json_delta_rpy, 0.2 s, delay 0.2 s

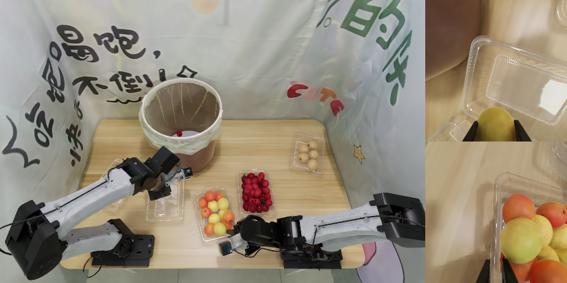R 38 -45 37, 19 62 -76, 86 26 44, 13. L 190 191 93, 33 -2 -94, -90 -31 -31, 33. Camera -152 21 898, 54 0 -84, 1 -100 1

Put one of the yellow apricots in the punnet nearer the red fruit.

{"right": {"grip": 0.10}, "left": {"position": {"x": -0.4, "y": -0.2, "z": -0.5}, "grip": 0.30}}
